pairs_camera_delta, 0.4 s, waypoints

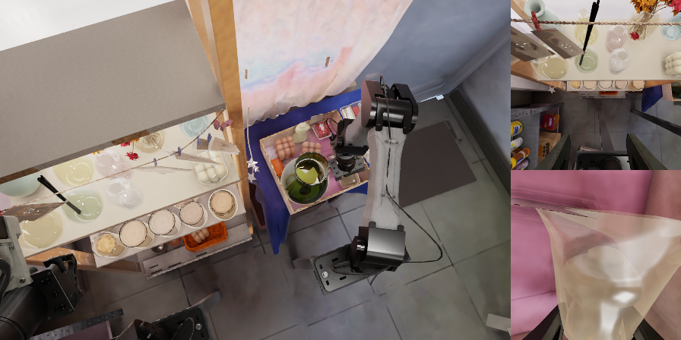R 315 10 1129, 27 35 90, 92 -37 -13, 53. L -294 143 473, -18 -23 96, 94 -34 10, 54. Camera 751, 1 -28 -96

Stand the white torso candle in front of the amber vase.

R: position x=-4 y=-60 z=-120 rotation rx=-4.2 ry=-12.8 rz=+4.1 grip=-19 | L: position x=+0 y=+0 z=+0 rotation rx=+0.0 ry=+0.1 rz=+0.1 grip=+1
